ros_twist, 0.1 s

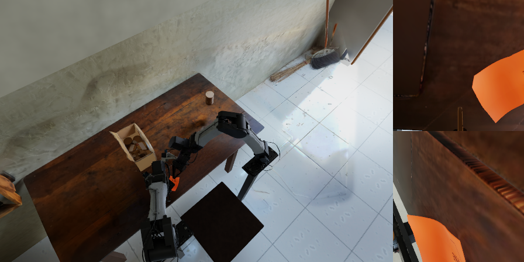R 237 106 12, -25 77 -59, 21 -55 -81, 0. L 188 199 61, 13 -8 -99, 18 -98 10, 2. Camera -175 300 1147, 41 -35 -84, -65 -76 0

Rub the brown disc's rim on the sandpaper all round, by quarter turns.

right_twist: {linear: {x: 0.000, y: 0.000, z: 0.000}, angular: {x: 0.00, y: 0.00, z: 0.00}}
right_gripper: {position: 0.000}
left_twist: {linear: {x: -0.005, y: -0.011, z: 0.010}, angular: {x: 0.05, y: -0.67, z: 0.01}}
left_gripper: {position: 0.000}
